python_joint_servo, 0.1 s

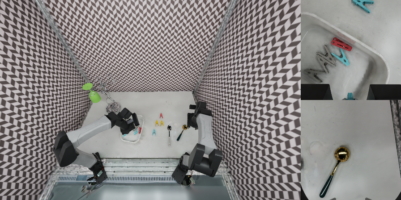R joints -68 77 66 -62 -1 -9, 229 -386 136, 29 -8 -95, -18 -98 3, 48. L joints 12 87 68 -54 9 27, 213 106 108, 12 -31 -94, -94 -34 0, 12. Camera -113 -88 881, 64 2 -77, 0 -100 -2
right.servo_j([-1.190, 1.344, 1.148, -1.075, -0.023, -0.155])
right.gripper.move(0.048)
left.servo_j([0.214, 1.511, 1.179, -0.936, 0.153, 0.470])
left.gripper.move(0.012)

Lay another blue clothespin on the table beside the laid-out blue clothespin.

left.servo_j([0.210, 1.523, 1.196, -0.941, 0.150, 0.457])
left.gripper.move(0.000)
